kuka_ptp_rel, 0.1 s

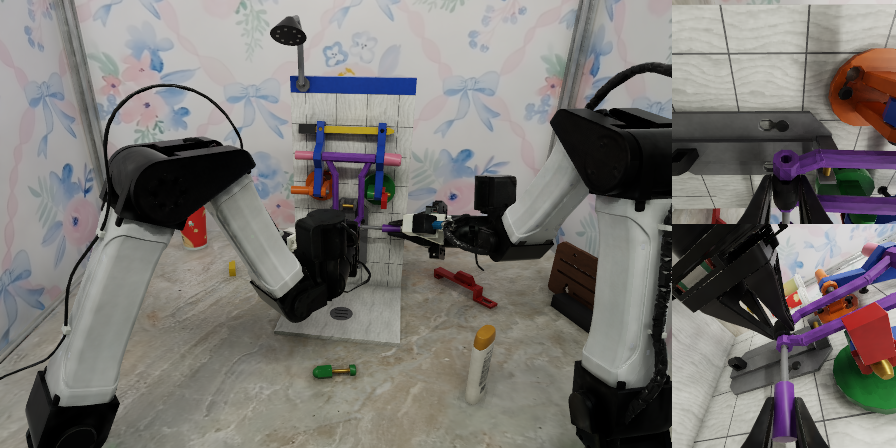R joints 6 103 45 44 -59 -74, 399 -114 162, 41 90 -13, 48 -9 87, 14. L joints -51 118 54 67 -40 -88, 405 -20 160, 98 -19 2, -2 1 100, 18. Camera -317 18 484, 92 -2 -40, -2 -100 1

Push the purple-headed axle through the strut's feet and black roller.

R: PTP_REL {A1 -0.03, A2 -0.04, A3 -0.02, A4 -0.03, A5 -0.07, A6 -0.01}
R: GRIP(0.0)
L: PTP_REL {A1 -0.27, A2 -0.23, A3 -0.35, A4 0.12, A5 -0.29, A6 0.01}
L: GRIP(3.3)
